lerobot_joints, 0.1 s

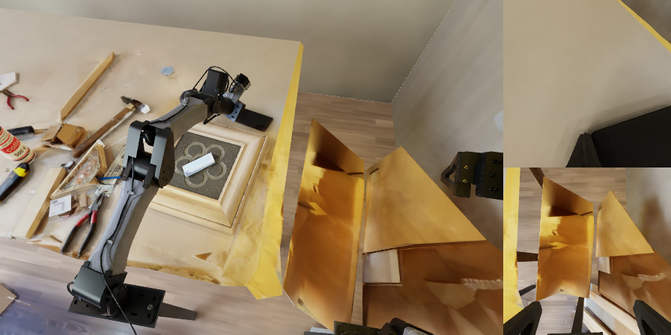R joints -14 75 100 -85 -5 -12, 269 -361 327, 49 -3 -87, -2 -100 2, 92. L joints -12 160 139 -23 15 15, 666 129 14, 62 -39 -68, -54 -84 -2, 0. Camera -2 -16 715, 52 8 -85, 16 -99 0
{"right_j1.pos": -14.1, "right_j2.pos": 75.3, "right_j3.pos": 99.7, "right_j4.pos": -84.9, "right_j5.pos": -4.5, "right_j6.pos": -11.9, "right_grip.pos": 100, "left_j1.pos": -11.6, "left_j2.pos": 160.1, "left_j3.pos": 139.1, "left_j4.pos": -22.7, "left_j5.pos": 14.8, "left_j6.pos": 14.8, "left_grip.pos": 0}

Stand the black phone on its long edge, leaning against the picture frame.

{"right_j1.pos": -14.1, "right_j2.pos": 75.3, "right_j3.pos": 99.7, "right_j4.pos": -84.9, "right_j5.pos": -4.5, "right_j6.pos": -11.9, "right_grip.pos": 100, "left_j1.pos": -12.5, "left_j2.pos": 160.5, "left_j3.pos": 140.0, "left_j4.pos": -23.5, "left_j5.pos": 15.1, "left_j6.pos": 13.8, "left_grip.pos": 0}
